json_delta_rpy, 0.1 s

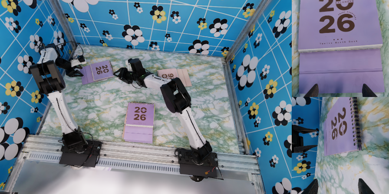R 442 185 69, 25 86 -45, 15 -49 -86, 53. L 464 435 52, 26 -50 -83, -93 -37 -7, 59. Camera -160 -27 883, 50 2 -87, 9 -100 3

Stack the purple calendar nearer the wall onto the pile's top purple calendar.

{"left": {"position": {"x": 7.0, "y": -0.5, "z": 0.0}, "rotation": {"roll": -1.2, "pitch": -0.5, "yaw": 0.2}, "grip": 0.61}}
